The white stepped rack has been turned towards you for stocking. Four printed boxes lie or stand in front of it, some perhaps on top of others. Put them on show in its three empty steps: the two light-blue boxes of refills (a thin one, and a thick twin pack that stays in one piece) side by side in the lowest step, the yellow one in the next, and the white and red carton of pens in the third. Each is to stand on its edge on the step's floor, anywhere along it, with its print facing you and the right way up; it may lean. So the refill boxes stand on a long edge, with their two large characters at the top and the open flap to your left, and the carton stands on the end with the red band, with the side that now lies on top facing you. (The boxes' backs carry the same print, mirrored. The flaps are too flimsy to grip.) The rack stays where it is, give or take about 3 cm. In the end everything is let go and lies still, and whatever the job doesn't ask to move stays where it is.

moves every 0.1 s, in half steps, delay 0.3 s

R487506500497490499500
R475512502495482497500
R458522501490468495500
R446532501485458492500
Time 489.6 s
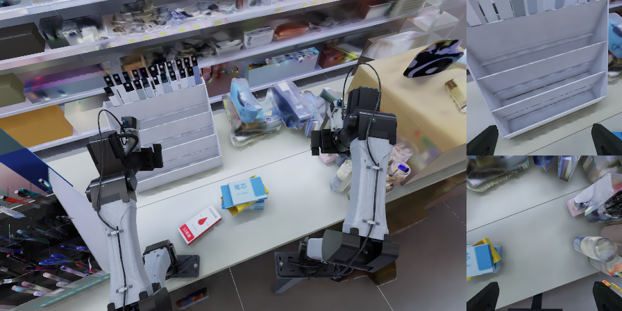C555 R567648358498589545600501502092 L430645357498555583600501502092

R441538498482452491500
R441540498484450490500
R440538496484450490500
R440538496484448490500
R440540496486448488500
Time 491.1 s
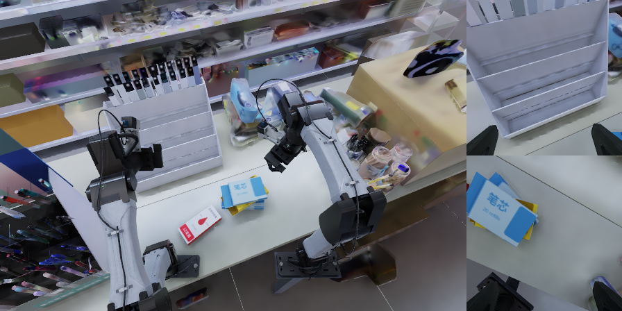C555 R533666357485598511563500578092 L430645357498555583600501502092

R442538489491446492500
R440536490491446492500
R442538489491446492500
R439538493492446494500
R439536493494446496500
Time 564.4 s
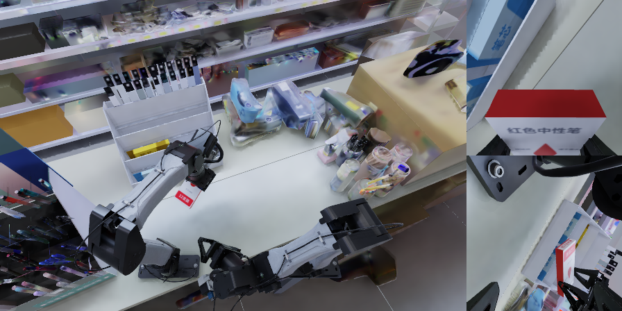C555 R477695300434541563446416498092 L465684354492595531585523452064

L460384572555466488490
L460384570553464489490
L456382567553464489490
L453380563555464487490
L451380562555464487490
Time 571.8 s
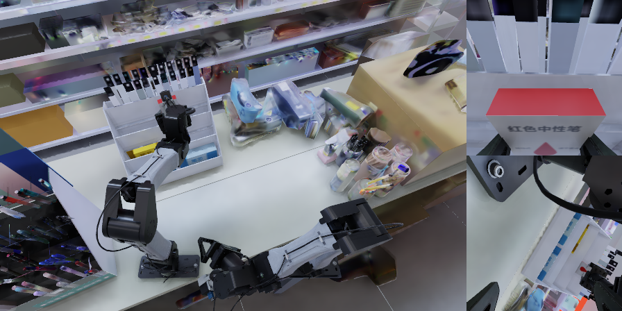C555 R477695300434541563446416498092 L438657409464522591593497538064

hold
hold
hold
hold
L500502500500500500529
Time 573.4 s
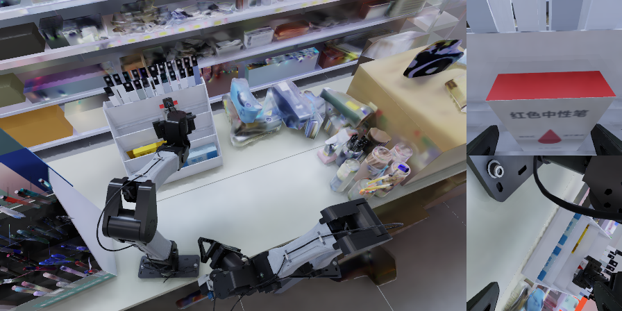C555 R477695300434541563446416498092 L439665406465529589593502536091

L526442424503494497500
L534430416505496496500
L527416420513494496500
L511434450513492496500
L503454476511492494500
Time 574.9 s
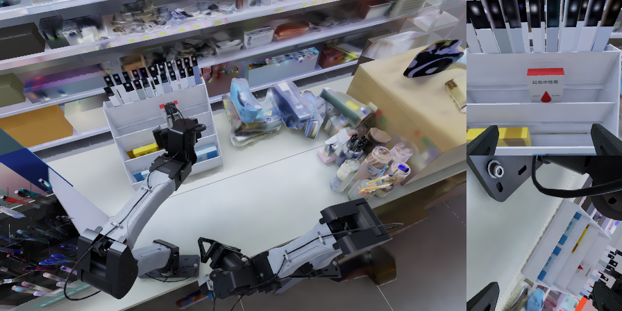C555 R477695300434541563446416498092 L448648384464527589593500537091

hold
hold
hold
hold
hold
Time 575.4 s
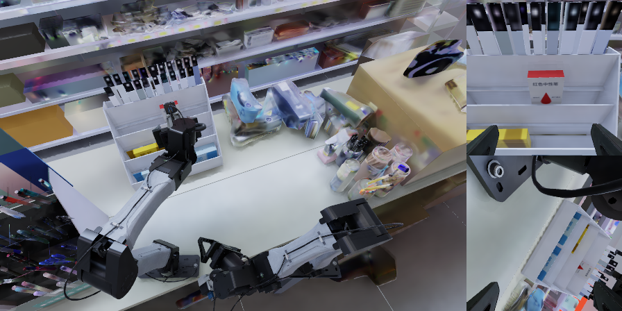C555 R477695300434541563446416498092 L447647384464526590593500537091

hold
hold
hold
hold
hold
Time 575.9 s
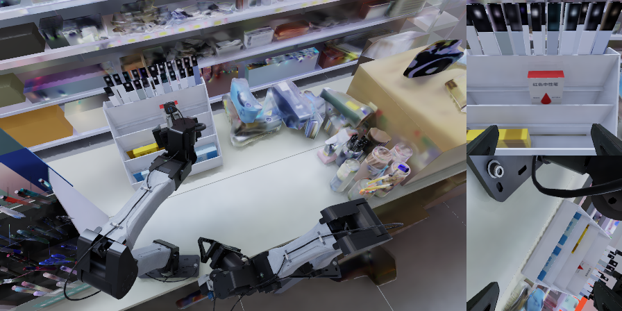C555 R477695300434541563446416498092 L447647384464526590593500537091

hold
hold
hold
hold
hold
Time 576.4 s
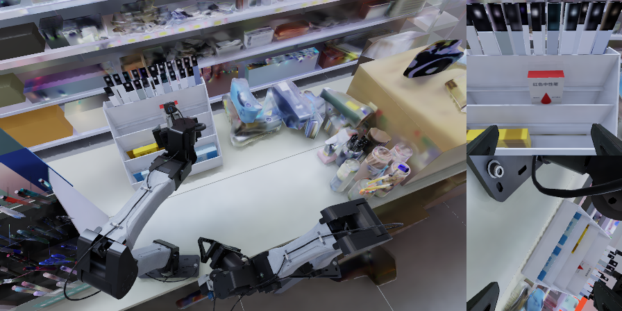C555 R477695300434541563446416498092 L447647384464526590593500537091

done
